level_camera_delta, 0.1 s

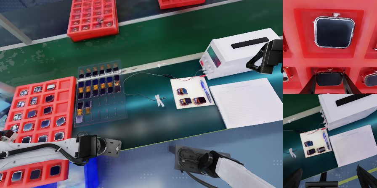R 308 250 171, 8 89 46, 99 -1 -16, 92. L -583 525 -75, 1 100 0, 99 -1 17, 45. Camera 547, -7 92 38, 100 7 0

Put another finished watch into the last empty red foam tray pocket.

R500500500500500500501 L501502500500501499490
